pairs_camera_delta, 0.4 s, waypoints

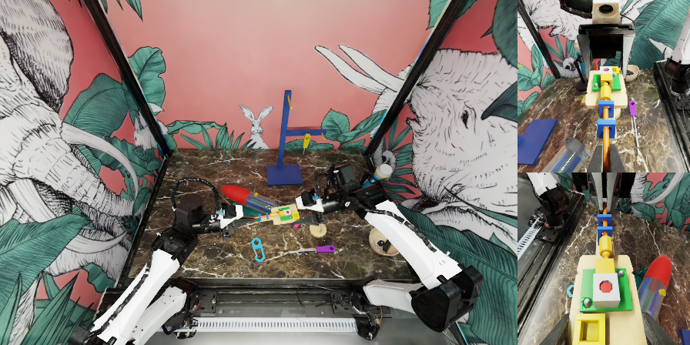R 116 131 679, -88 33 36, -15 -89 44, 56. L -27 145 656, 96 -5 26, 16 89 -43, 4. Camera 886, 0 -62 -78

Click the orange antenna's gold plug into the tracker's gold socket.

R: grip=-42 | L: position x=+13 y=-6 z=-2 rotation rx=+1.1 ry=+0.5 rz=-0.9 grip=-4
